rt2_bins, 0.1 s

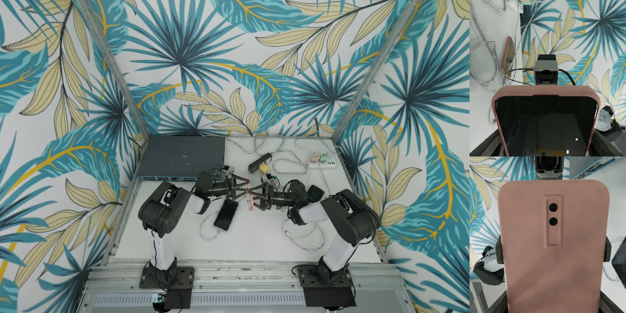R 272 -21 160, 12 99 -1, -3 -1 -100, 74. L 317 -2 159, 11 -99 -2, 3 -1 100, 74. Camera -106 59 897, 62 -2 -78, -1 -100 1

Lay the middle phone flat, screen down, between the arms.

0 128 128 128 129 129 129 92 128 128 127 128 129 127 92
